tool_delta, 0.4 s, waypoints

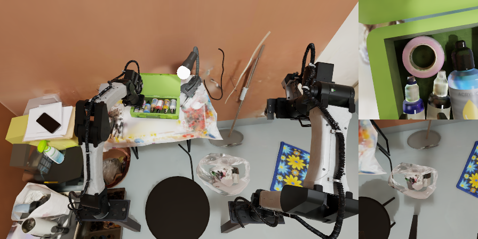R 351 543 405, 2 88 47, 100 1 -5, 94. L -239 798 659, 3 93 35, 98 5 -22, 25. Camera 855, -1 82 57, 100 2 0

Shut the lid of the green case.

R500500500 L521497466506509514499
